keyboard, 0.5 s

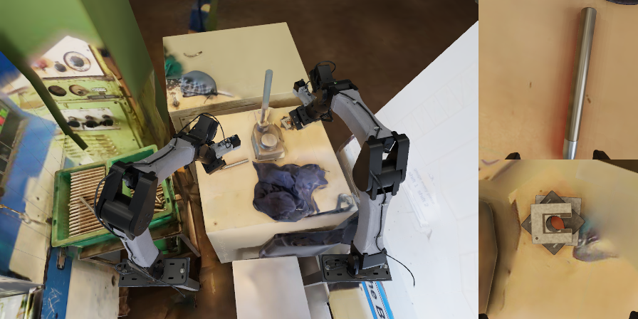R 227 800 582, -16 94 30, 90 1 45, 91. L -77 855 441, 30 92 25, 46 9 -88, 48. Camera 908, 0 89 46, 100 1 0

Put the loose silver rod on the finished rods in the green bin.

L> d4 w2 e1
